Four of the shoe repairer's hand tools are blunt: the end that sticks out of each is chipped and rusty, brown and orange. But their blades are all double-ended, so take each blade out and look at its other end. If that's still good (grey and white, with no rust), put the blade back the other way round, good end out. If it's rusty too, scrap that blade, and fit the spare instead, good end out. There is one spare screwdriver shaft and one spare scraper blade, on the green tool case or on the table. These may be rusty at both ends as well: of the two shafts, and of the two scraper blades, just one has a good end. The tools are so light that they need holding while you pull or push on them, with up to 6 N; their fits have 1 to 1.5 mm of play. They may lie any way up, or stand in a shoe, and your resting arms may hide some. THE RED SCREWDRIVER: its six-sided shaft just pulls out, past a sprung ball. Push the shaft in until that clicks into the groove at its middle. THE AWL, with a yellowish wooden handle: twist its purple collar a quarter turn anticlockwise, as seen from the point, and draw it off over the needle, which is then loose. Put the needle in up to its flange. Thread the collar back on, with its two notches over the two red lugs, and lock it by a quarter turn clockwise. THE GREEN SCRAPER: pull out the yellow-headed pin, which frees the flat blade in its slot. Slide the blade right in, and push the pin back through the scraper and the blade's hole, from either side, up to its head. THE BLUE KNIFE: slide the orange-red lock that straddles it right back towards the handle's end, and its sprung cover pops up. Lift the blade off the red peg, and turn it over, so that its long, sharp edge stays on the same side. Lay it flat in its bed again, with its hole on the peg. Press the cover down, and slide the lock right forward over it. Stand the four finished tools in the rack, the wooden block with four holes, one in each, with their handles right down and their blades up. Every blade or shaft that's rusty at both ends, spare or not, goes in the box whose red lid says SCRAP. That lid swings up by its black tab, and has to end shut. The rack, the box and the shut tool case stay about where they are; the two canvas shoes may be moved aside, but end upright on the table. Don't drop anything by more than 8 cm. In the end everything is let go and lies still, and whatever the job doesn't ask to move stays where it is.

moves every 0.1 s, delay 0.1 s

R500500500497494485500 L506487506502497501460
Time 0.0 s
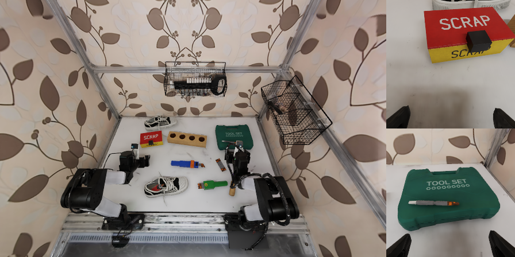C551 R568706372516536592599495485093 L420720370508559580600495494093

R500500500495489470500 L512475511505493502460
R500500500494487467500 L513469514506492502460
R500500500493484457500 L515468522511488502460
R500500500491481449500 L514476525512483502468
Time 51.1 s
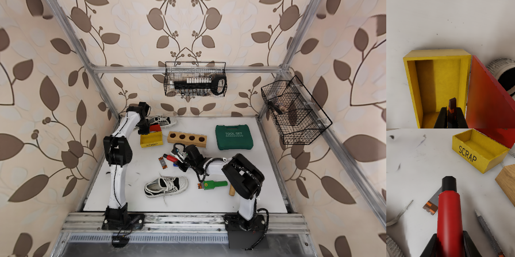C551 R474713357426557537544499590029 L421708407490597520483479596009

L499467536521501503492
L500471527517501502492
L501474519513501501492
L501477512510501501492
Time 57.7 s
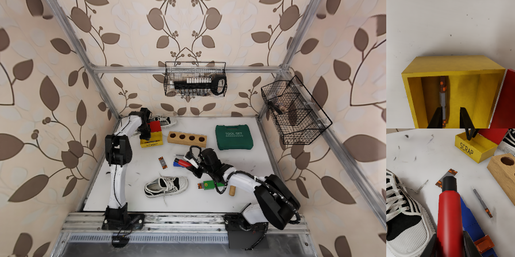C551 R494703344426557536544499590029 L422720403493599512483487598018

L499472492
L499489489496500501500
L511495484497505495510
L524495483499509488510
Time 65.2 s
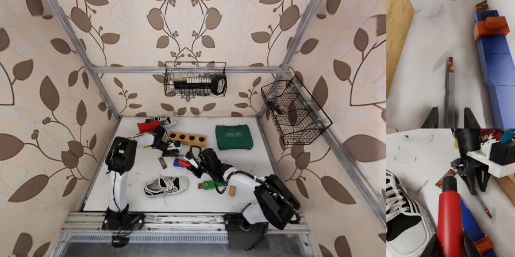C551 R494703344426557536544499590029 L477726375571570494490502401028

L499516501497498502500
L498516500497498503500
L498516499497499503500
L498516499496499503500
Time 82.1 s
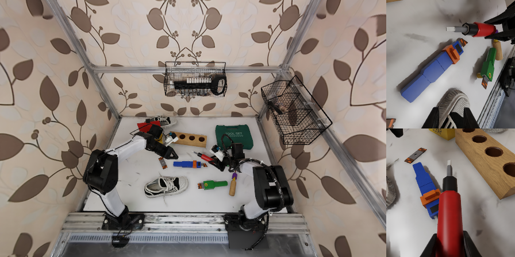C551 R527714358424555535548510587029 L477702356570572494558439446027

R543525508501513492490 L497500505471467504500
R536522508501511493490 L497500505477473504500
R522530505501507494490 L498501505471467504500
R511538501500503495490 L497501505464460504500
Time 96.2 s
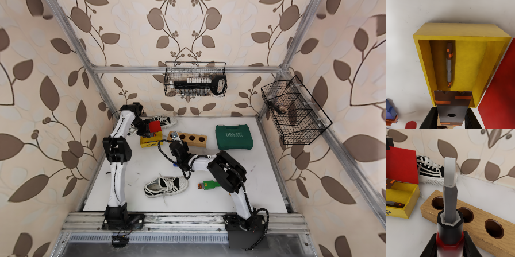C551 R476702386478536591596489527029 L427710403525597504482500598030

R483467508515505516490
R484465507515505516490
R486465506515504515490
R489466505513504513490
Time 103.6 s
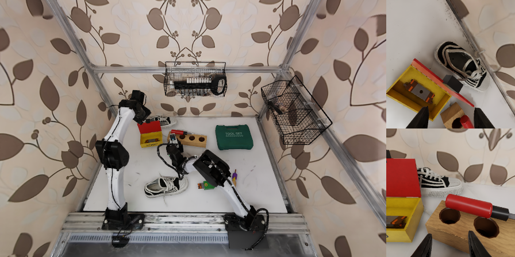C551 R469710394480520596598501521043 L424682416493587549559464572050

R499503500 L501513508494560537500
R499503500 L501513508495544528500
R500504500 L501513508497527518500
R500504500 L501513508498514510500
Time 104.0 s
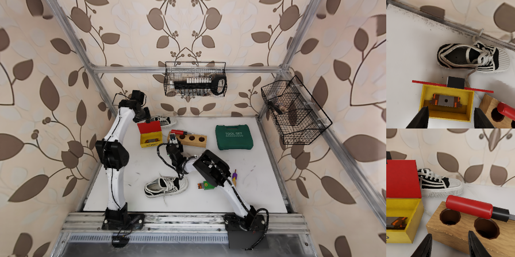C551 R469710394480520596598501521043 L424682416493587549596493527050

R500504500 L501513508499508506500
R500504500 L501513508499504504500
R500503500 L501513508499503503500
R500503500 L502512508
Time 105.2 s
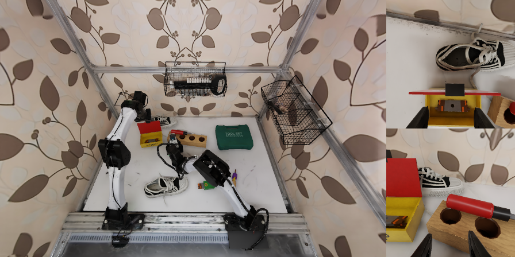C551 R468711394479520596598501521043 L424686419492587549599500516050

hold
hold
hold
R513495495500498500500 L501508504500500500492
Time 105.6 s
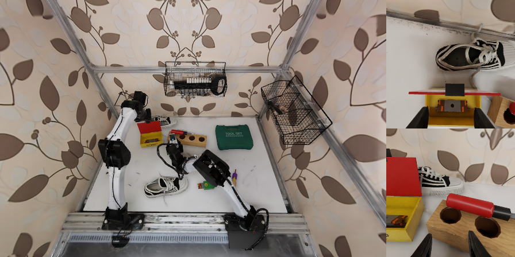C551 R468711394479520596598501521043 L424686419492587549599500517050

R526489491500496500500 L502516509501500500492
R536483488501495500500 L502522513501500501495
R539465490504494503500 L501528514
R539451494507493506500 L500530513
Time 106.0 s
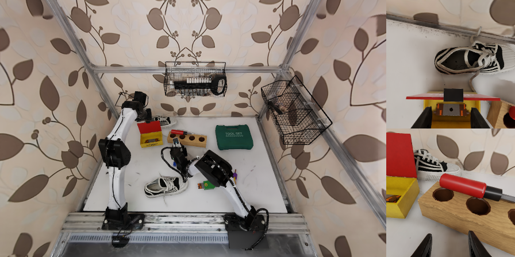C551 R476717389476527593597497525043 L424687421492586551599499517042

R536452492507492506500 L499530512
R536459489506491505500 L499523508
R536466487505491504500 L499517504
R536469487505491503500 L499512502
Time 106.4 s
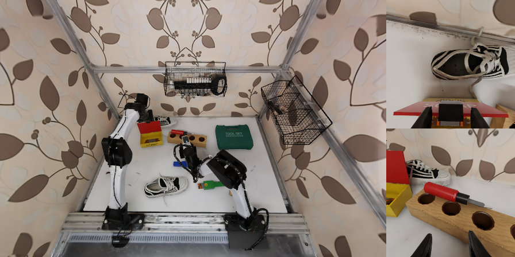C551 R487709386472525593596499529043 L425692424492586551599500517042

R536470487505491503500 L499511501
R536470486505490503500 L499512500
R535472485505490503500 L499512500
R536474485505489502500 L499512500
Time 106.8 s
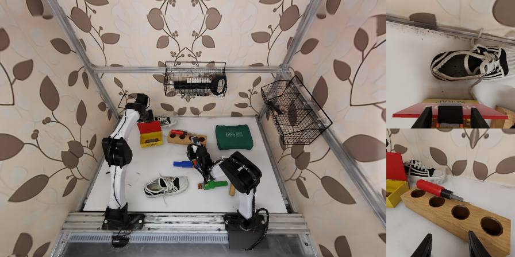C551 R502705382465525590593501536043 L425692424492585551599499517042

R536476484506489502500 L500511499
R535479483505489501500 L500507499
R534481481505488501500 L500502499499500500484
R534483481505487501500 L499499500500500500484
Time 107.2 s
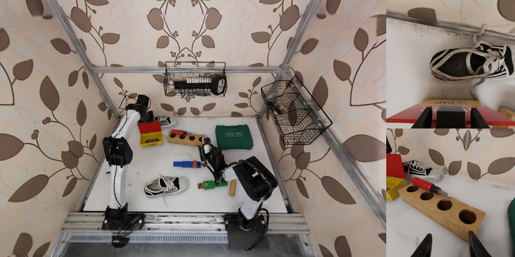C551 R516701378458525588591502542043 L425696424491587549599500517039

R533487480505487501500 L500498500500500500491
R519490484504490500500
R503490488504491500500 L501498500
R494489491504493500500 L502496489
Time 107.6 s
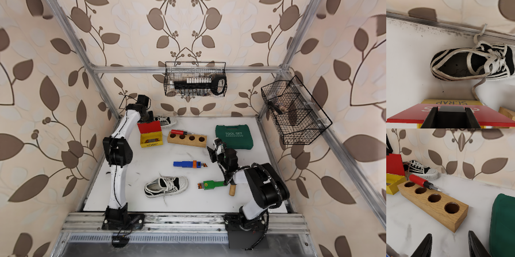C551 R528700375454524586588502547043 L424696424491586549598501517028

R496490493504495500500 L504493478
R498490495504497500500 L505494468
R500490495504498500500 L506494460
R501492496503499500500 L507497456504500501500
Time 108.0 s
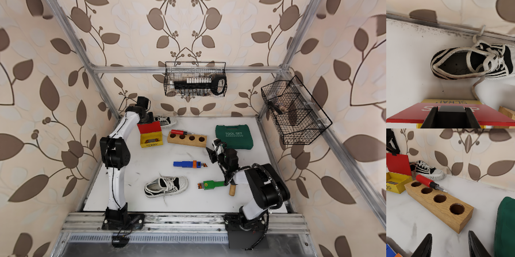C551 R526699374449522583585502552043 L425695421491584553599500517028

R501495498 L507499456510500502500
R501498500 L507503459517500503500
L506505468521500503500
L504507476525500504500
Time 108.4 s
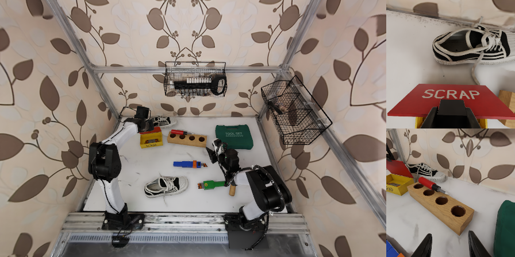C551 R526697373448521583585501553043 L427696408489578562599500517028

L503507479527500504500
L503509481527500505500
L503512481527499505500
L503515482521499504500
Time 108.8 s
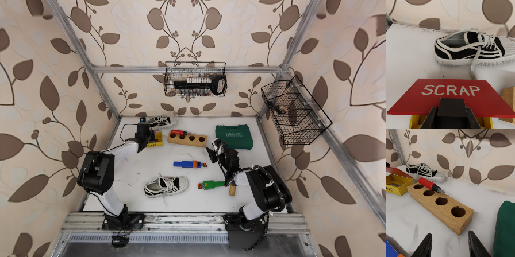C551 R526697373448520583585500553043 L428700401487561578599500517028

L503519481515500502500
L502523484509500501500
L502527486505500501500
L502532488
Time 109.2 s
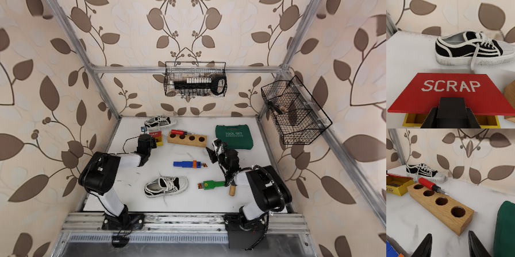C551 R526697373448520583585500553043 L429706395485543589599500517028

L501540488
L500535489496500500500
L500524491496501500500
L501509494
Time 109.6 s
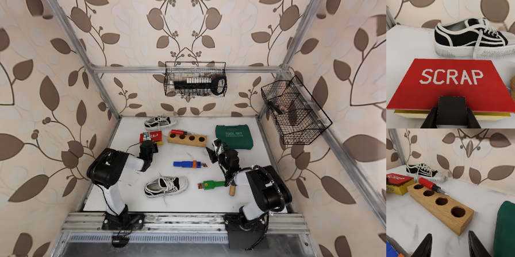C551 R526697373448520583585500553043 L430715393484542589598500518028

L500505495
L500506495498501500520
L500505495498501500520
L501504496499501500512
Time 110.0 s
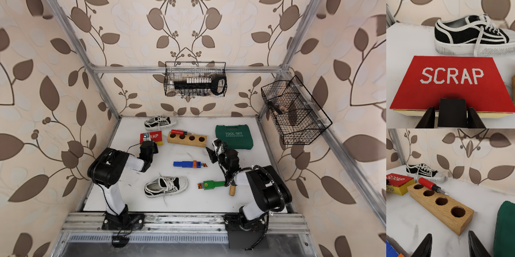C551 R526697373448520583585500553043 L430716392484543589598501518042

hold
L501498501
L501497502
L503491488
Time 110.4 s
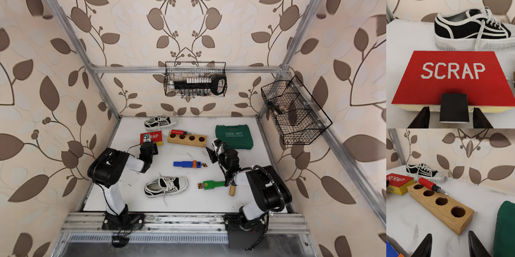C551 R526697373448520583585500553043 L430718391484544588599501517048

L505484475
L505481472
L503476486501507516500
L499481498499514533500
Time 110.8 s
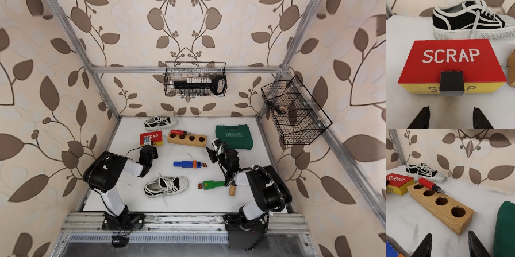C551 R526697373448520583585500553043 L432717384486546588599503514048

L497491500494520549500
L497493499492524557500
L497492500492526560500
L498491500492528562500
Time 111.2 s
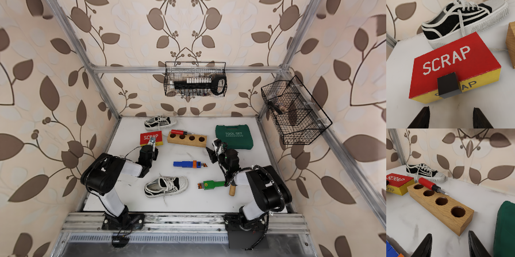C551 R526697373448520583585500553043 L432716384486545588590543493048

L499491501492529563500
L499491501492529563500
L512487507491524548500
L525484512490518532500
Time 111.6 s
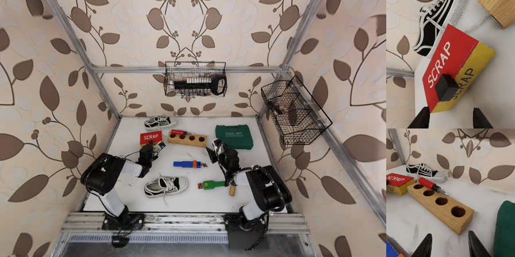C551 R526697373448520583585500553043 L432716384485546588546581465048

L537478519490513520500
L528479515493507511500
L524486511491505509500
L524493509487504509500
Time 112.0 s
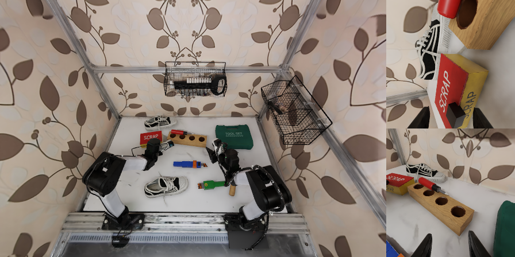C551 R526697373448520583585500553043 L443710389490550586523585453048

L531490513486505509500
L525493510489504507500
L523499506488504508500
L524502505485504509500
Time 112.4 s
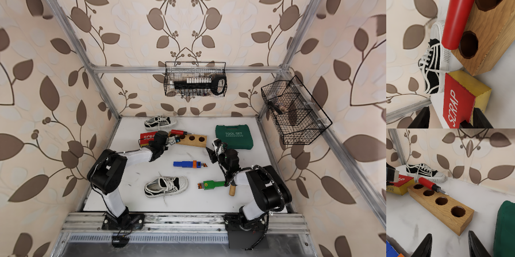C551 R526697373448520583585500553043 L452706395492557582515582445048

L533497511484505509500
L526494507489504507500
L524494505488504507500
L524498504485505508500
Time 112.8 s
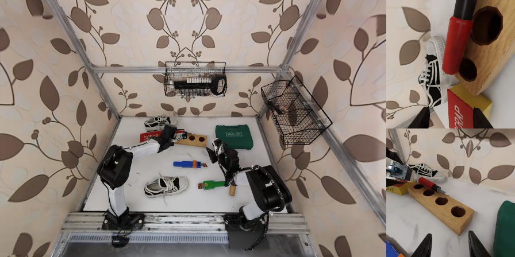C551 R526697373448520583585500553043 L462704399492565576506576436048

L531496509485506508500
L526497504488505506500
L520499498488505506500
L514502497488504507500
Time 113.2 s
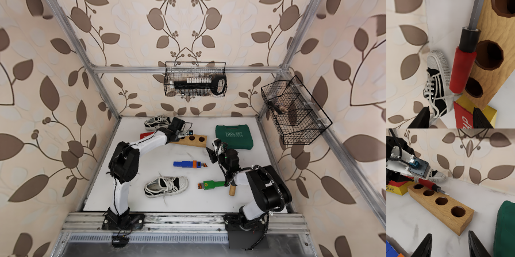C551 R526697373448520583585500553043 L471702404492570571500571429048

L514500501489503506500
L514499500491503505500
L511499497491503505500
L509500495492503504500
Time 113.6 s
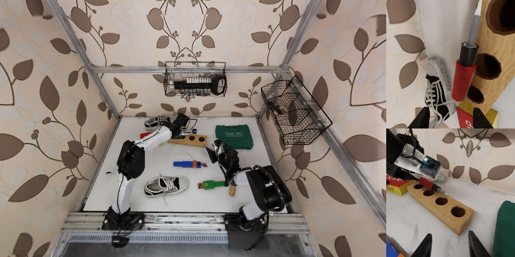C551 R526697373448520583585500553043 L477701406491576564494564424048

L507500496493502504500
L507500497494502503500
L508499498495502503500
L508499498495502503500
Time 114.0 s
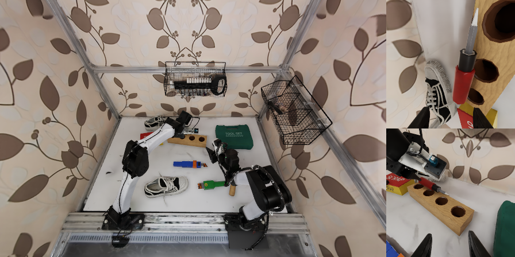C551 R526697373448520583585500553043 L479701407491579561491560421048

L506499496496502502500
L503500495496501502500
L500501494497501501500
L501500496
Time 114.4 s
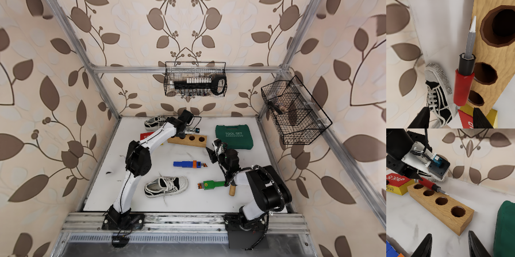C551 R526697373448520583585500553043 L481700407490580559489558419048

L501499497
L501499497
L501499498
L501498498
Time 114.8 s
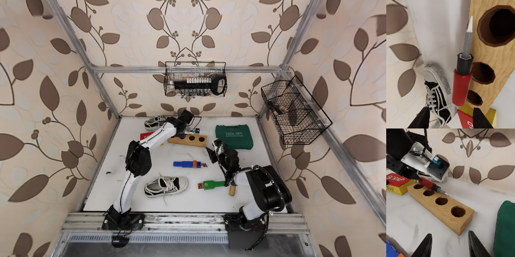C551 R526697373448520583585500553043 L481701407490581558489557419048

L501498499
L502497500
L501497501
L501497501
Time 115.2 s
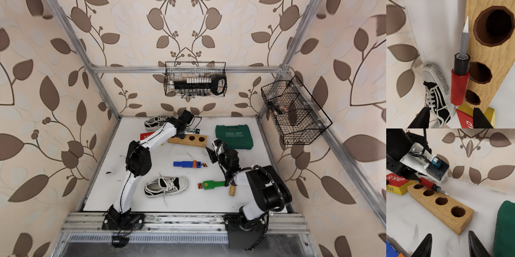C551 R526697373448520583585500553043 L481701406490581558488556418048

hold
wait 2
L504509501499501501500
L507516501499502501500
L508520501
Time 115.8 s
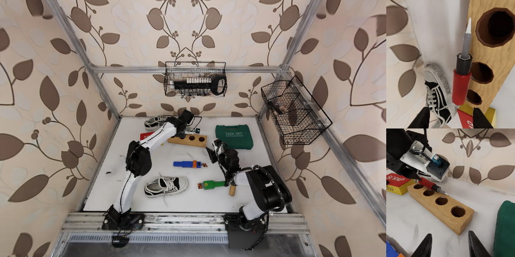C551 R526697373448520583585500553043 L481701406491581558488557419048

L506522503
L503520505
L500519506
L499516505
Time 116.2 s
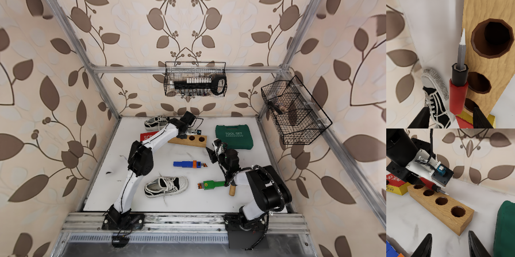C551 R526697373448520583585500553043 L484704407491581558487556419048

L498516504
L498517504
L497518505
L497520505
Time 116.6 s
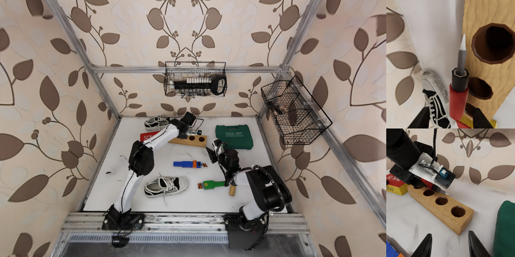C551 R526697373448520583585500553043 L484706408492581558487557419048

L497519504
L496516503
L495513502
L495511502
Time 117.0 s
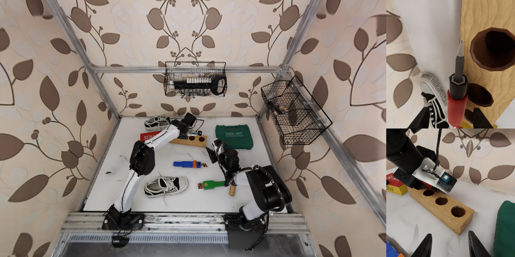C551 R526697373448520583585500553043 L485708409492581558486557419048

L495511501
L495511501
L495509501
L496506502
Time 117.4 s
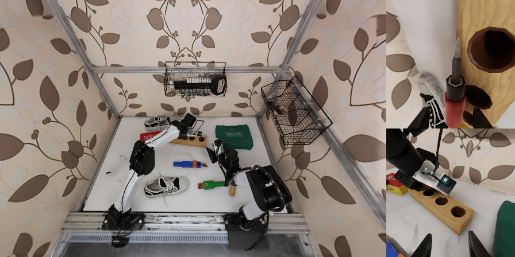C551 R526697373448520583585500553043 L484710408491581558486556419048

L499502501
hold
hold
hold
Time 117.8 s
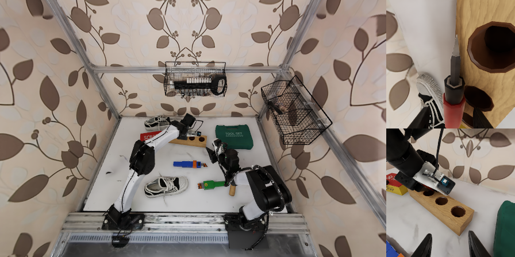C551 R526697373448520583585500553043 L484711409491581558486556418048

L500504501
L499508504501501500500
L499511506
L498512508502501499500
L498509510503500499500
L498508511503500498500
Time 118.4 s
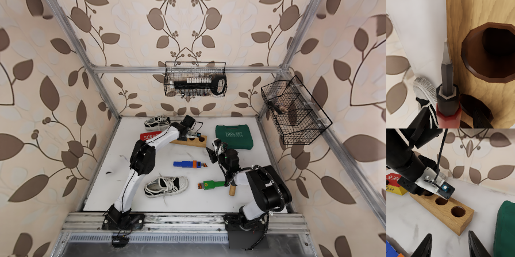C551 R526697373448520583585500553043 L483715410491581558485556419048

L500503509503500498500
L501501506
L501499503
L500498502
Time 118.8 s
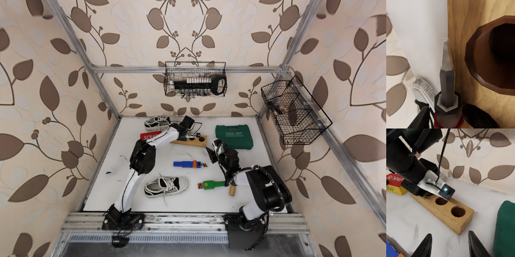C551 R526697373448520583585500553043 L483717412492580559486558420048

L500498502
L500498501
L500497501
L500497502
L500497501500500500460
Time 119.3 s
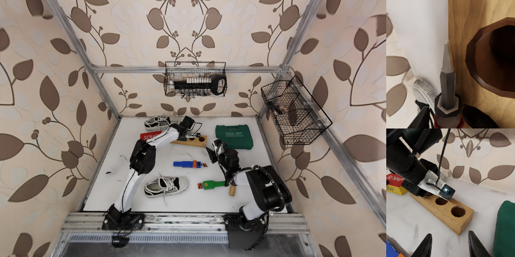C551 R526697373448520583585500553043 L483717412492580560486558420048

L500497501500500500460
L499499500500500500471
L499500498499500501471
L499499499499500501471
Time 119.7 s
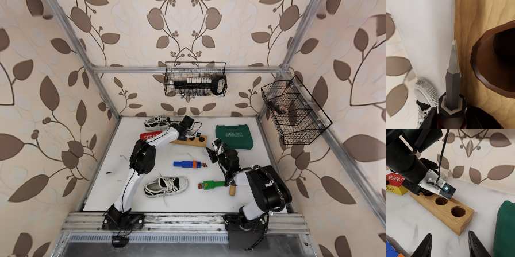C551 R526697373448520583585500553043 L483716413493580560486559420030

L499488499
L499477499
L500466500
L501460501
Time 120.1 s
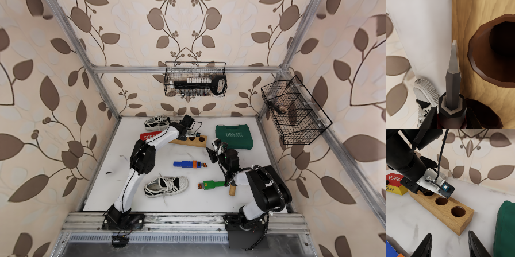C551 R526697373448520583585500553043 L483714412492581558485557419030

L500470501
L500481500
L499492499
L499494499
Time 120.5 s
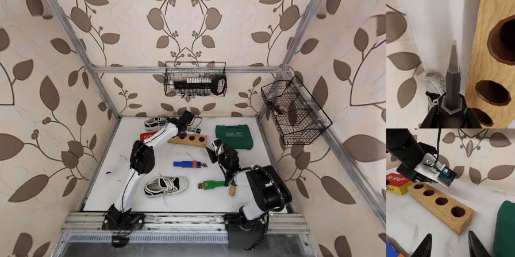C551 R526697373448520583585500553043 L483707412493580559485558420030

L501493502
L502492503503499498490
L502492503503499498490
L502492503503499498490
L502493503503499498490
L501493503503499499490
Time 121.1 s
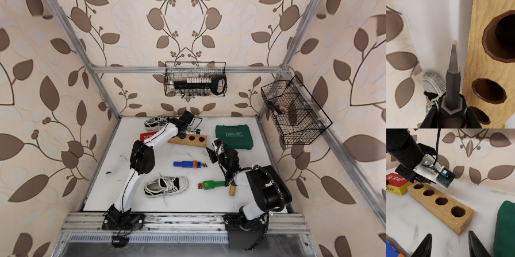C551 R526697373448520583585500553043 L482707412492581558485556419030

L501493502
L500494501
L500495501
L499495500
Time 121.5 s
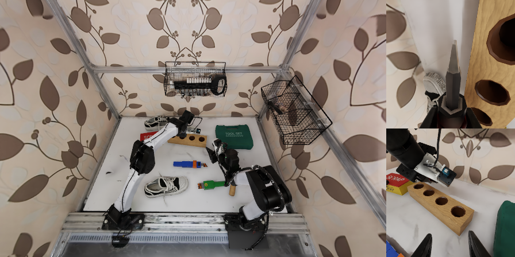C551 R526697373448520583585500553043 L483707412492580559486558420030

L499496500
L499496500
L499496500
L499497499
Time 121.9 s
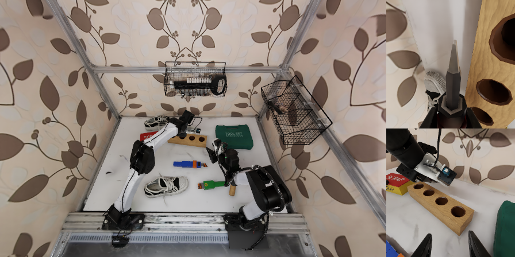C551 R526697373448520583585500553043 L483706413492580560486558420030

L500497499
L500497499
L500497499
L499497499
L499498499
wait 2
L500502500
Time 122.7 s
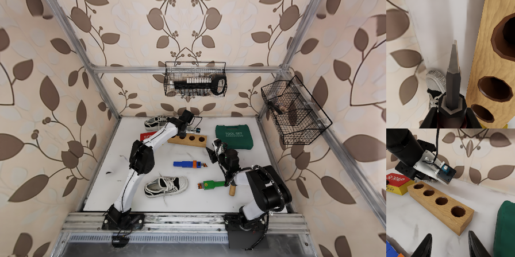C551 R526697373448520583585500553043 L482705412492580560486559420030

L500502500
L500502500
L501502500
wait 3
L495497499506504496490
L490492499513507493490
L488485498519510490490
L492467511526511485490
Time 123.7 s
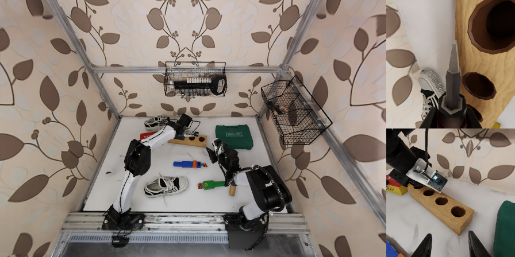C551 R526697373448520583585500553043 L478709407493579560484559421030

L498458519531512482490
L500458518532514482490
L500462515531515483490
L500463512531515484490
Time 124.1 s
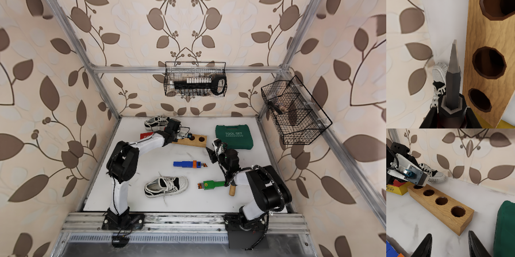C551 R526697373448520583585500553043 L472704407507565576486576437030

L500461511531515484490
L499458509532515484490
L499455507533516484490
L497453505533516484490
